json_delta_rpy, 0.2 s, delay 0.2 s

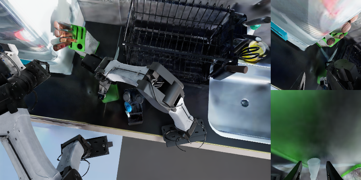R 326 72 18, 31 0 -95, 44 89 15, 44. L 290 272 283, 67 -12 -73, 24 -90 37, 40. Camera -2 4 837, 27 -6 -96, -18 -98 1

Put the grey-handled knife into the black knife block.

{"right": {"position": {"x": -0.1, "y": 0.3, "z": 0.0}, "grip": 0.00}, "left": {"grip": 0.43}}
